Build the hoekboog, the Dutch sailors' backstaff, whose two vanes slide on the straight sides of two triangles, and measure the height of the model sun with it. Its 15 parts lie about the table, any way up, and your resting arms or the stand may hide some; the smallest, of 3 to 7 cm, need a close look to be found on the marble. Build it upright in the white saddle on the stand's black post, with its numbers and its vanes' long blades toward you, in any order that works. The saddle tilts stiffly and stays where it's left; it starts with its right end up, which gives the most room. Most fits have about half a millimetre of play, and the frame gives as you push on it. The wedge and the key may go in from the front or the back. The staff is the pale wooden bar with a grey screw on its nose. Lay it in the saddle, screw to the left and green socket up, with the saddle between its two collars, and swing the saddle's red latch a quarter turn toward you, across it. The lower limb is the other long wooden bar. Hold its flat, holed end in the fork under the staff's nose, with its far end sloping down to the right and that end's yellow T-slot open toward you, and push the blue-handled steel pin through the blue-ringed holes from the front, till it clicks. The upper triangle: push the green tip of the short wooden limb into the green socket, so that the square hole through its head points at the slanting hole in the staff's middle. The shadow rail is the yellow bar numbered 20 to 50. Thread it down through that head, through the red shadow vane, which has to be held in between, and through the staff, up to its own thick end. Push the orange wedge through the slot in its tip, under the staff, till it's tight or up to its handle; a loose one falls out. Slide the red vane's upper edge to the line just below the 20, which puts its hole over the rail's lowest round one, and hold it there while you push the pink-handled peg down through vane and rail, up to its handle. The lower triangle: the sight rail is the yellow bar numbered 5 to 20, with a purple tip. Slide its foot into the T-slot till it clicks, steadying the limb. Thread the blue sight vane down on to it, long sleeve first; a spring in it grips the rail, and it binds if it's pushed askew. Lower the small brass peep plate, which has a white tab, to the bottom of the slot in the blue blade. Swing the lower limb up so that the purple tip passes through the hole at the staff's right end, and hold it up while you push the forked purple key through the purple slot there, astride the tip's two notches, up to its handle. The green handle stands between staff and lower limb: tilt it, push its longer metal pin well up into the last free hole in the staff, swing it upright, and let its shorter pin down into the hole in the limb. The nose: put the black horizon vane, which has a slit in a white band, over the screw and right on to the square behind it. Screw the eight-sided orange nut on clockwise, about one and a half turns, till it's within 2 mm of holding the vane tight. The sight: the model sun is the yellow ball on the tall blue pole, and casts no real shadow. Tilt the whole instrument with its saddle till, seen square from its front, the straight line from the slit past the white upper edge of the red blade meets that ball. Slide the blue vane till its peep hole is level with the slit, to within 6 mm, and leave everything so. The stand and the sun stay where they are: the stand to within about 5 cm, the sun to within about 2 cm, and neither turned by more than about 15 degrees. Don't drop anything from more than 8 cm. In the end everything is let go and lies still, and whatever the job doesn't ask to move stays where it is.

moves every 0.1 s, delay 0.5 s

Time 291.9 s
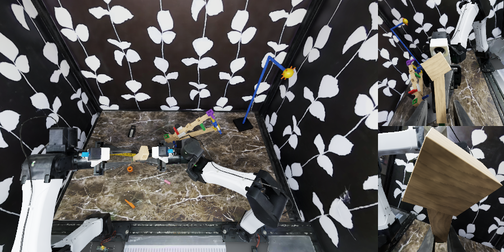C550 R455631327403480484491467594015 L453622322595522521511540409033

hold
R499504510494505498490 L499500500
R498507519489510495490 L499500501500500500500
R501511530482518493490
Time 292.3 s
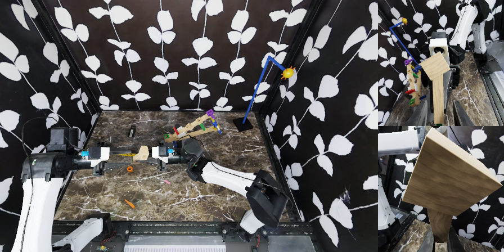C550 R455631327403480484491467594015 L453622322596521520510537408033

R505514537476524491490
R511517540474529490490 L498503510503498503500
R515519542473531489490 L497508520504495506500
R519521541475531490490 L497519538504492511500
R521524539476530490490 L496530552502489516500
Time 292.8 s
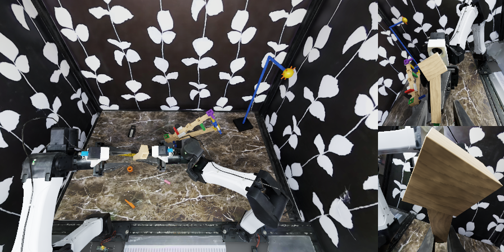C550 R455632329402481489494470595015 L453622322596521519511536407033

R524527537478529490490 L496542566499487519500
R527527535480528491490 L495548575497485521500
R532526536481530491490 L496551576497485521500
R536525537482532491490 L496551575497485521500
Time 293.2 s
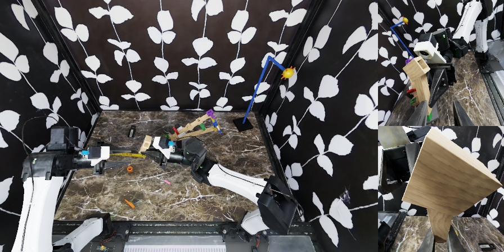C550 R459633338402489516517490598015 L452622324595522521511539409033

R534522543483535492490 L497544565499487519500
R532519549484537492490 L497538559499489517500
R524511555486538493490 L499525544500492513500
R516506558488538494490 L501514532501495509500
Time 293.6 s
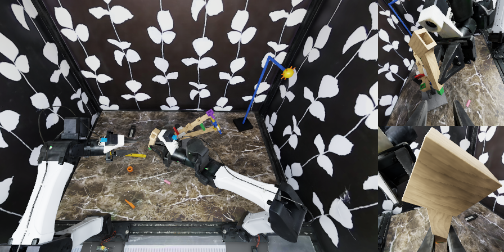C550 R466638347409501542542505591015 L452633342589537527513538408033

R509509553491534495490 L501505518503496506500
R506513546492530495490 L501501511503497504500
R503516533495522497490 L500500508503497503500
R498515524497516499490 L500500507502497502500
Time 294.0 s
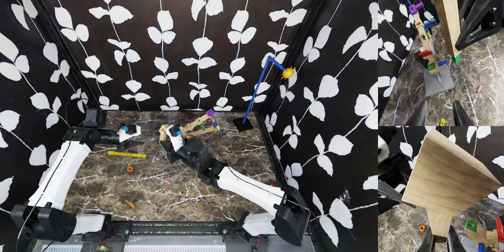C550 R475643357427516566568513572015 L452648360579554531514533407033

R497517512498509499490 L501500507502498502500
R494515506499504499490 L501500507502498502500
R494508503 L500500505502498502500
R494505503 L500500504
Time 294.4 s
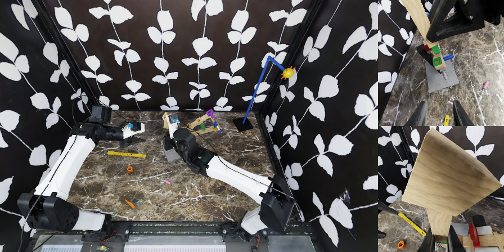C550 R477644373451525583587514547015 L452651364575557532514533407033

R495506503 L500500503
R495506503
R494506503
R495506503
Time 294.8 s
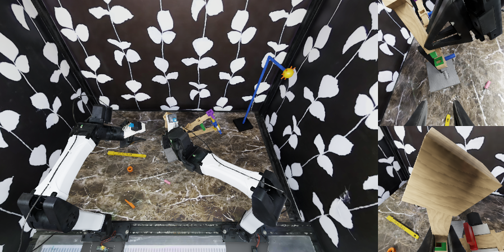C550 R477649376459528587591513539015 L453651365575558533515534407033

R495506502
R497503502
hold
R500497501
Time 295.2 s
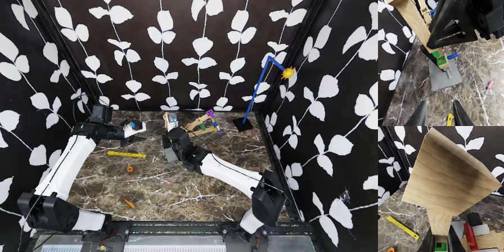C550 R477649376459528587591513539015 L453651366573558535516535408033

R500498500
hold
hold
R501498498498499500490
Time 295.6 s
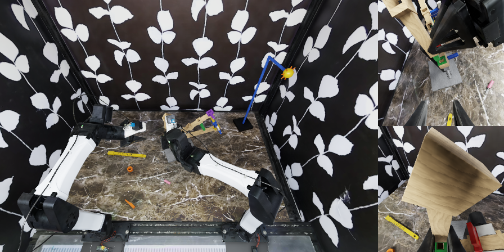C550 R476651377460529587591512538015 L453651366573558535516535408033

R502498496496498500490
R501498496496498499490
R501497496497498499490
R501495497
R501495497
R501495497
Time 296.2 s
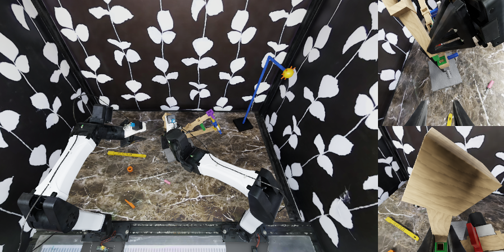C550 R476651377460528587592513538015 L453651366573558535516535408033

R500494497
R500494498
R501493498
R502494499
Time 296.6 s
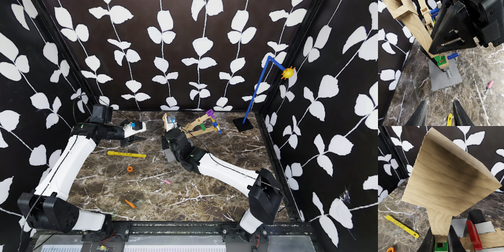C550 R476652376460531586592513538015 L453651366573558535516535408033

R502495499
R502495500
R501497500
hold
